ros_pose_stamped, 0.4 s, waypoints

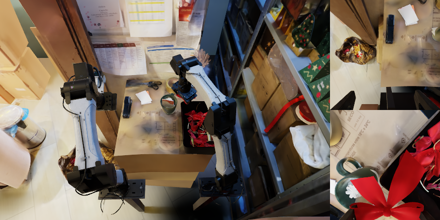R 397 -69 171, 11 -3 -99, -78 -63 -7, 70. L 270 274 301, 43 0 -90, 1 -100 0, 79. Camera -172 39 921, 55 -1 -83, -2 -100 0
right_pose: {position: {x: 0.3972, y: -0.0692, z: 0.1715}, orientation: {x: -0.900, y: 0.431, z: -0.058, w: 0.011}}
right_gripper: {position: 0.0703}
left_pose: {position: {x: 0.2703, y: 0.2741, z: 0.3005}, orientation: {x: 0.975, y: 0.005, z: 0.222, w: 0.000}}
left_gripper: {position: 0.0791}

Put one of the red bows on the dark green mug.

right_pose: {position: {x: 0.4107, y: -0.0252, z: 0.1637}, orientation: {x: -0.968, y: 0.245, z: -0.055, w: 0.020}}
right_gripper: {position: 0.0670}
left_pose: {position: {x: 0.2701, y: 0.2740, z: 0.3005}, orientation: {x: 0.975, y: 0.007, z: 0.222, w: 0.001}}
left_gripper: {position: 0.0793}
